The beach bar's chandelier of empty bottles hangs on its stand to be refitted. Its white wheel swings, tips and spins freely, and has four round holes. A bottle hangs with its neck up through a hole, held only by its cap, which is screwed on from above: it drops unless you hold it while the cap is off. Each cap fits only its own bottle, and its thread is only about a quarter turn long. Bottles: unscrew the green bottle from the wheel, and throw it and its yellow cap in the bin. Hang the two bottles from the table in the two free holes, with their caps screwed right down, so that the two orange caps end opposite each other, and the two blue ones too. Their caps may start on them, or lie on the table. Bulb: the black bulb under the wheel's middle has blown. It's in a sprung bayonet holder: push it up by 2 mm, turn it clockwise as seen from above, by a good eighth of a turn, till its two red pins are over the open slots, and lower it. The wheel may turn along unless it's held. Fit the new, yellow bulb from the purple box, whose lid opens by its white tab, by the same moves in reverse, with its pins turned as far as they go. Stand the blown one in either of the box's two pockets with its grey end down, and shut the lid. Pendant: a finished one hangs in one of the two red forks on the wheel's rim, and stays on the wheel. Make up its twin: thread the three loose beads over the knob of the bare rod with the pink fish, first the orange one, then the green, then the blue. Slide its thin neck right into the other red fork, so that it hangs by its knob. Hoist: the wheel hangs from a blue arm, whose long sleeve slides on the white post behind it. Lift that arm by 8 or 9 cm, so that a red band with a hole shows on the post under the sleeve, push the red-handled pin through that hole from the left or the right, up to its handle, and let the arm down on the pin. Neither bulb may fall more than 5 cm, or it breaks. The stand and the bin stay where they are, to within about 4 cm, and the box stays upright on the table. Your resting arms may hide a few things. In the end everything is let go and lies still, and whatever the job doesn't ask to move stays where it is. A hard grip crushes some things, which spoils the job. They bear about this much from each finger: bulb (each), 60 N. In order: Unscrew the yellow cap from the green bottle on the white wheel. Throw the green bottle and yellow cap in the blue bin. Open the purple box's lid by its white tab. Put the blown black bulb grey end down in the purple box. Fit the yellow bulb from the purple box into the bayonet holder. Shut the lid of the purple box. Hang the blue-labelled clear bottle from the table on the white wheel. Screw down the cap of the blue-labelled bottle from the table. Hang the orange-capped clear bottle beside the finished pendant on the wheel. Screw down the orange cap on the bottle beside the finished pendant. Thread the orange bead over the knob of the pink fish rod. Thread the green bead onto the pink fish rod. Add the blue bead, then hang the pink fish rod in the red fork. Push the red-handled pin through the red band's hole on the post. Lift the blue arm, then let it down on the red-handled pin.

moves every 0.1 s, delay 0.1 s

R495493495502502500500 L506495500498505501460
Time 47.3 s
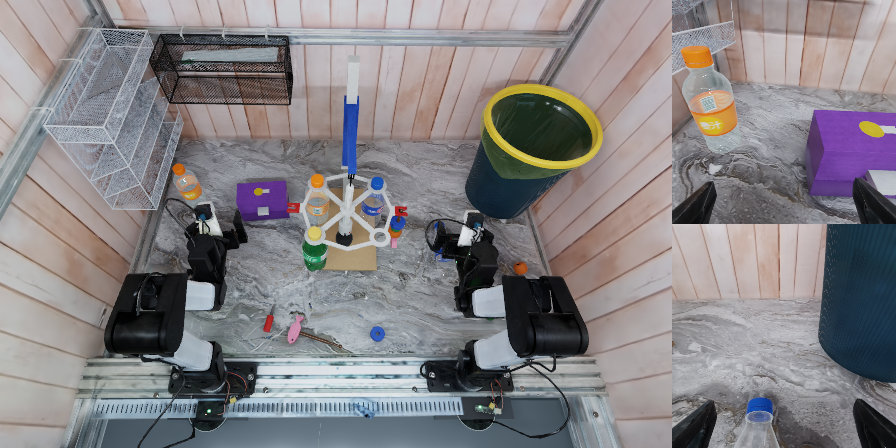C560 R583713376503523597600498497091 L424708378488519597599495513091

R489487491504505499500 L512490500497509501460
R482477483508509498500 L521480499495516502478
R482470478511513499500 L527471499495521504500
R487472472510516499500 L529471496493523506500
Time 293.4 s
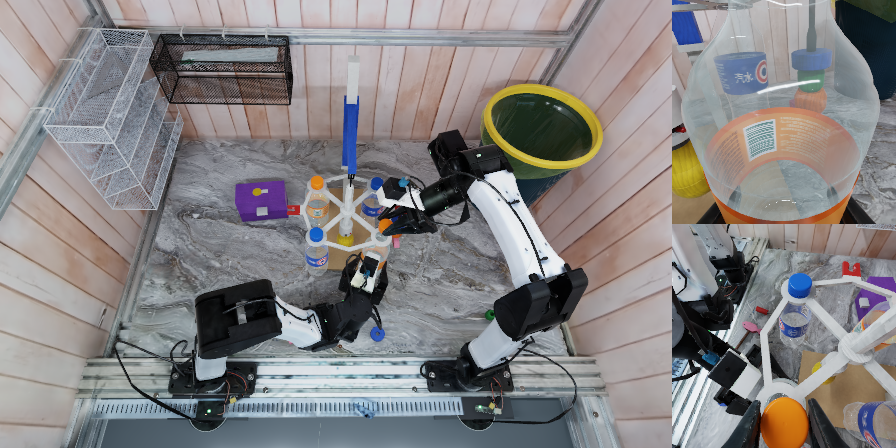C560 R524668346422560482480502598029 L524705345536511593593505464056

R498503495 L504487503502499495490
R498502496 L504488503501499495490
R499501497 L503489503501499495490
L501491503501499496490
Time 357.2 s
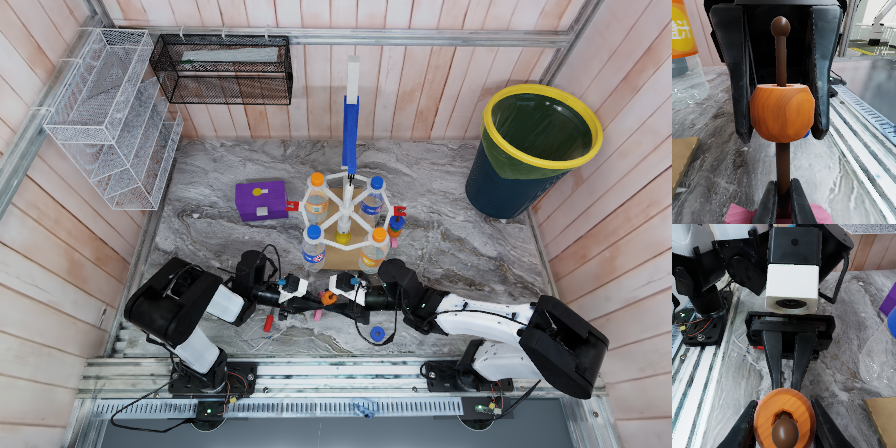C560 R494707319407536507508499600033 L493716318598513485485499401007

R499500501500502501514
R499500501499502501514
R499500501499502501513
hold
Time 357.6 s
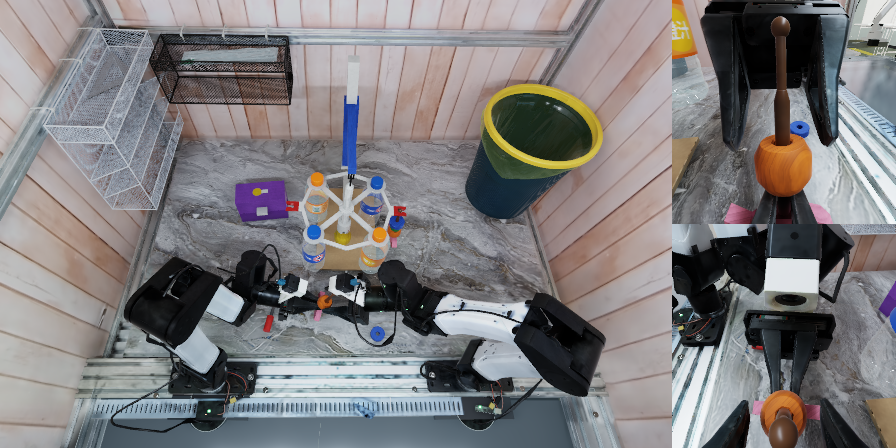C560 R494707319407535508508499600045 L493716317598513485485499401007

hold
hold
R515497499
R529492498500500498500
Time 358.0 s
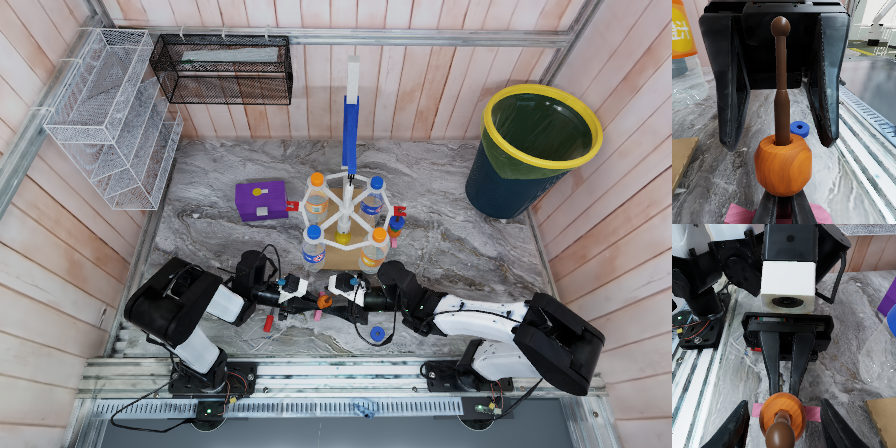C560 R494707319407535509509499600046 L493716317598513485485499401007

R527491497
R531495499498501495500
R536510497495502490500
R546518498493505486500
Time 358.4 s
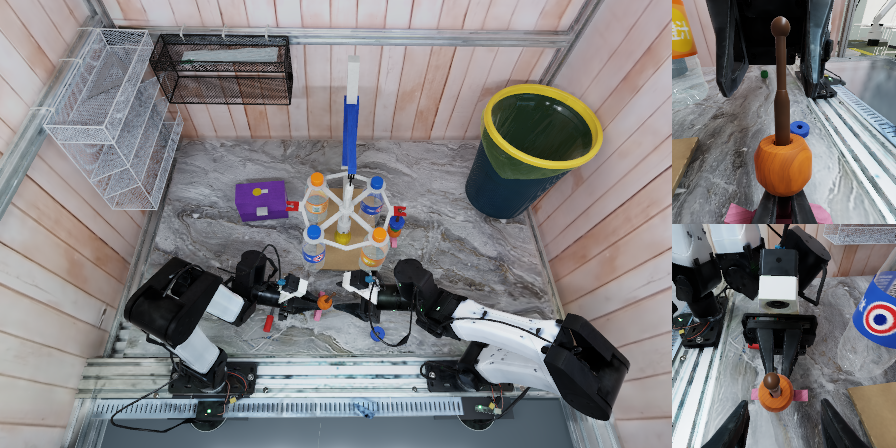C560 R502703321407534513513498599046 L493716317598513485485499401007

R536516495494502489500
R536518494493502488500
R539522494491504487500
R547521496491506487500
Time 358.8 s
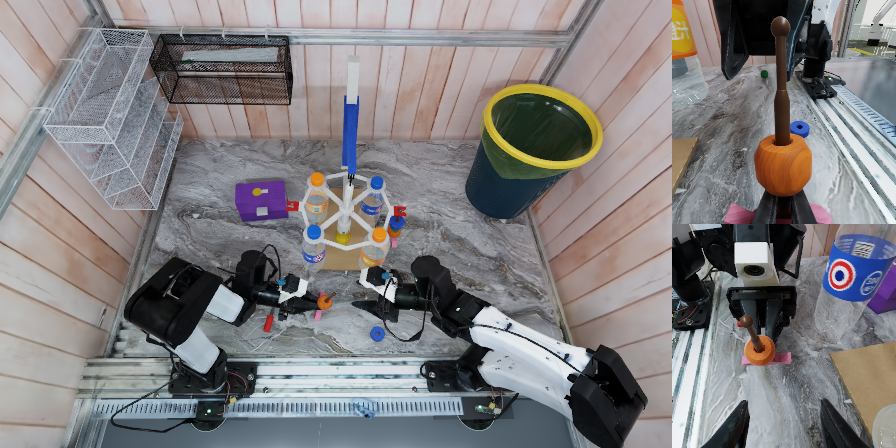C560 R513705323412542520522500598046 L493716317598513485485499401007

R536516492492503490500
R536518490491504490500
R538518489490505490500
R545516492490508490500
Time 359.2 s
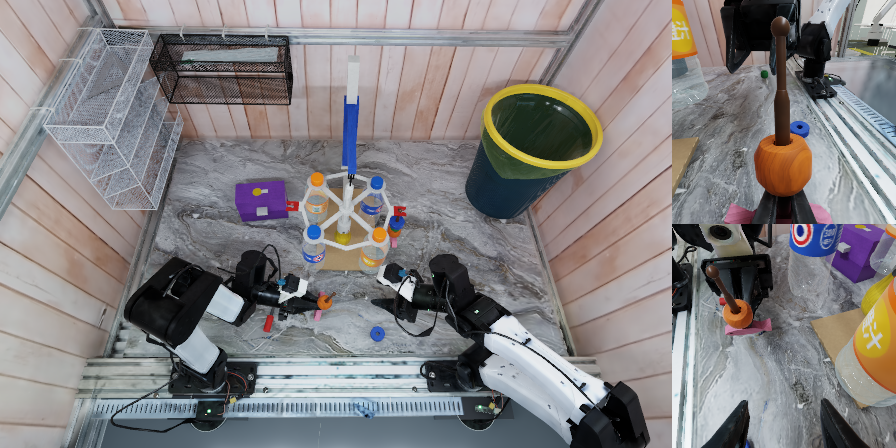C560 R525707325418550527532502595046 L493716317598513485485499401007

R533512491492504493500
R532510489492504494500
R534509490492506494500
R537505492493508495500
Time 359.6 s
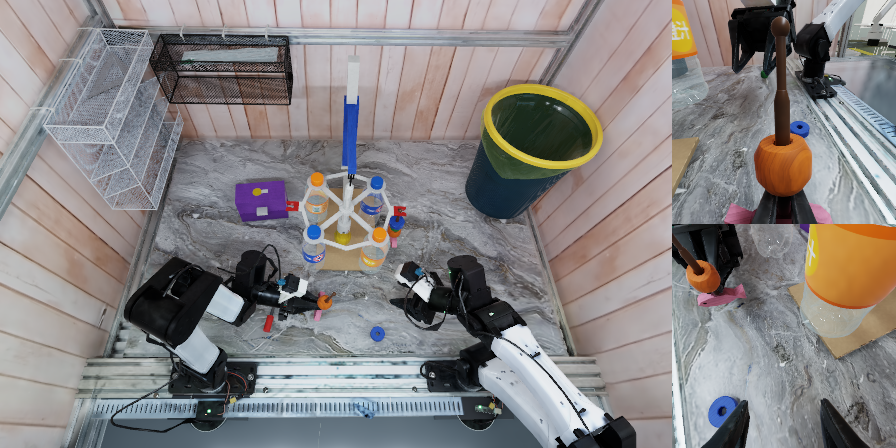C560 R538712326426558534545504589046 L493716317598513485485499401007

R538503493494509496500
R538502492494510497500
R531499492496508498500
R529498491496507498500
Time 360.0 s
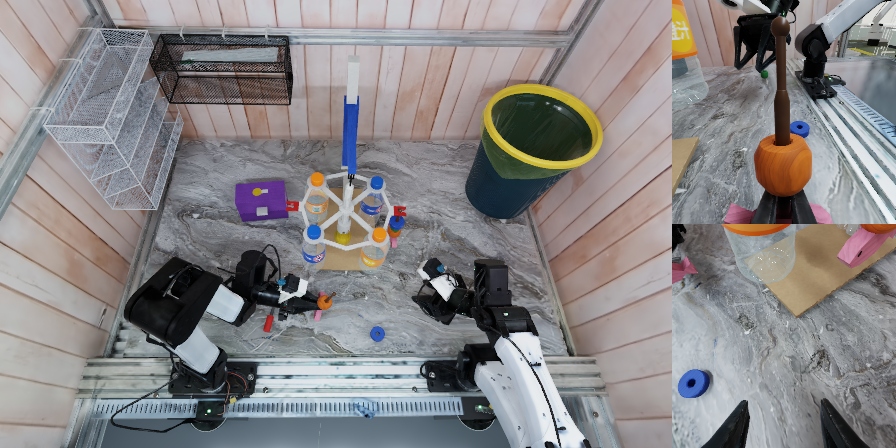C560 R553715328438564545562504578046 L493716317598513485485499401008

R530498492497508499500
R526498493497508500500
R526500492497508500500
R526501492497507500500
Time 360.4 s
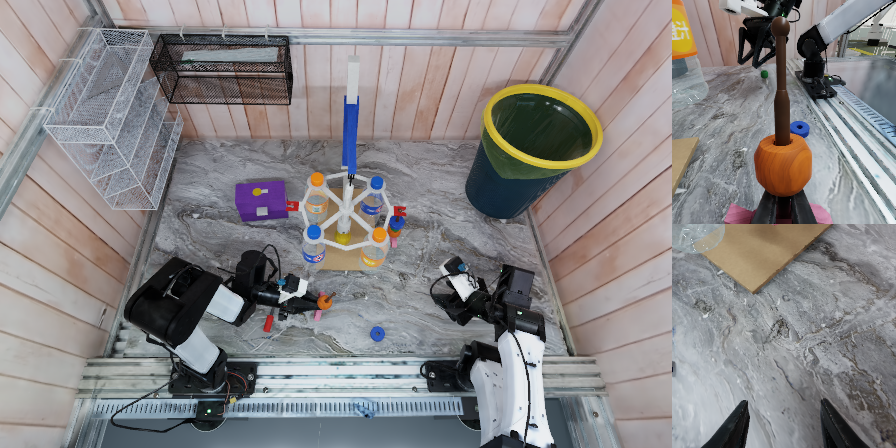C560 R566716329450568553575503566046 L493716317598513485485499401008

R526500494498508500500
R526501493498508500500
R526501492499508500500
R528501492499508500500
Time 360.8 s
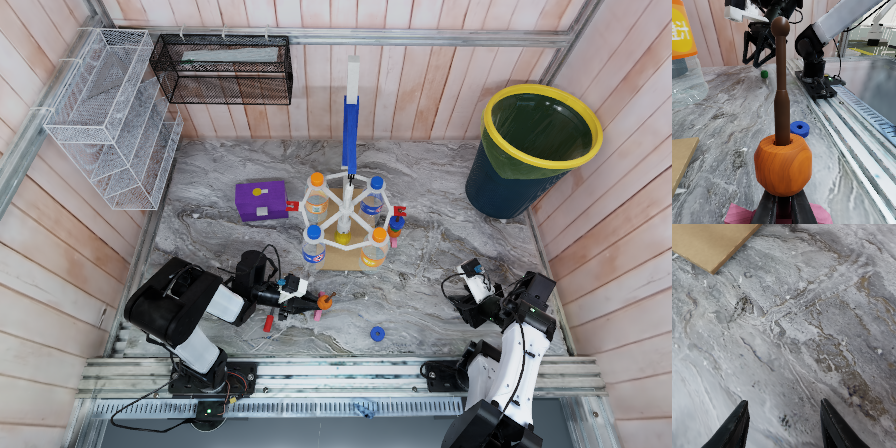C560 R578719328462572558585501553046 L493716317598513485485499401008

R528503489499508500500
R525503488500507500500
R522503488500506500500
R515502489500503501500
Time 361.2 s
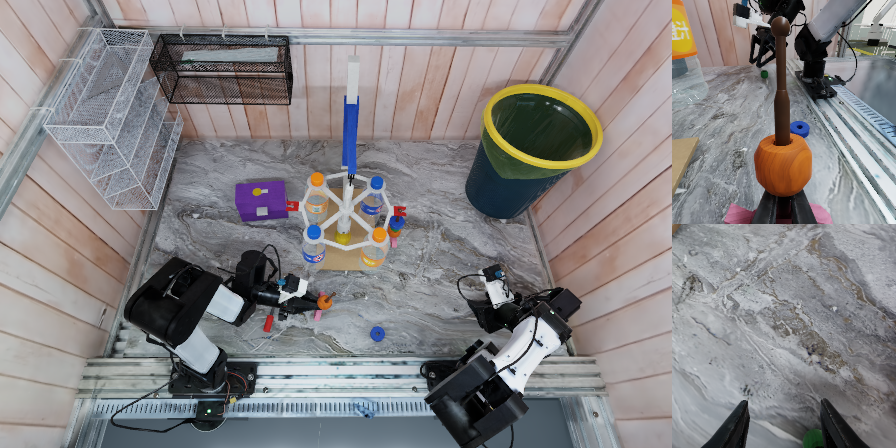C560 R591723326475575561592500539046 L493716317598513485485499401007

R505499493
R504498494501500502500
R504497494501501501500
R506498494500502502500
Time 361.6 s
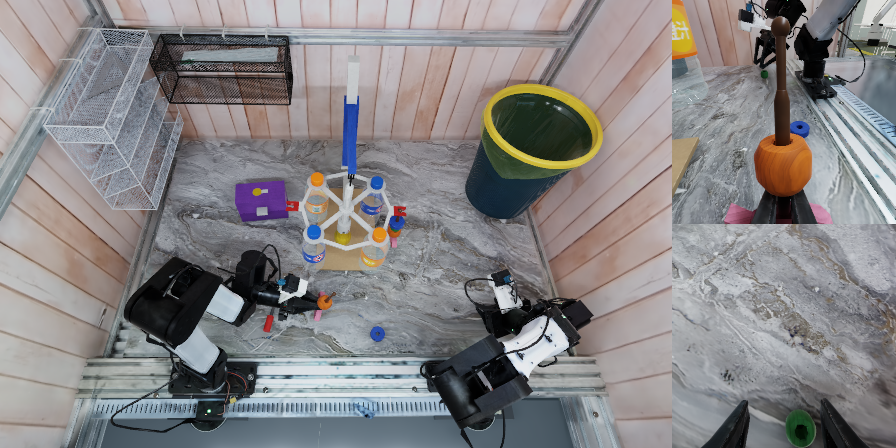C560 R596725323479576562594498535046 L493716317598513485485499401008

R503498495500501502500
R501498495500501503500
R502498495500501503500
R501498494500501503500
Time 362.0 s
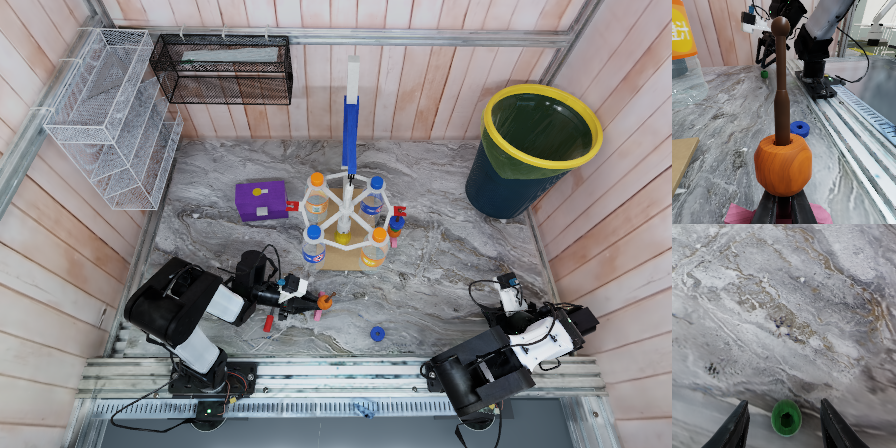C560 R600726322482576562595497531046 L493716317598513485485499401008

R501499494499501503500
R499497495
R496496497500500503500
R494495498500500504500
